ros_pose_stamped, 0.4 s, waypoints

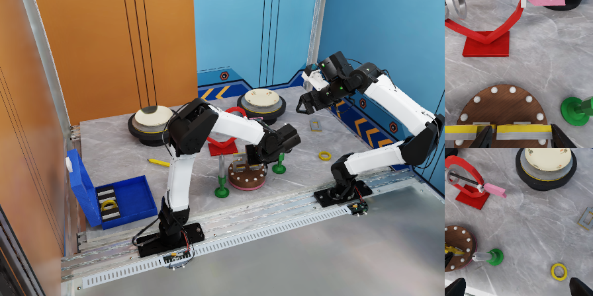R 185 -237 267, 67 19 -72, 26 -97 -1, 94. L 175 -46 114, 76 -12 -64, -15 -99 0, 54. Camera -760 404 920, 75 -26 -60, -33 -94 0
right_pose: {position: {x: 0.1848, y: -0.2365, z: 0.2668}, orientation: {x: -0.920, y: -0.118, z: -0.370, w: 0.053}}
right_gripper: {position: 0.0942}
left_pose: {position: {x: 0.1753, y: -0.0464, z: 0.1143}, orientation: {x: 0.904, y: -0.069, z: 0.421, w: 0.032}}
left_gripper: {position: 0.0544}

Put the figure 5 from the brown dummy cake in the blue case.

right_pose: {position: {x: 0.1847, y: -0.2365, z: 0.2667}, orientation: {x: -0.920, y: -0.118, z: -0.370, w: 0.053}}
left_pose: {position: {x: 0.1767, y: -0.0500, z: 0.1181}, orientation: {x: 0.904, y: -0.070, z: 0.421, w: 0.036}}
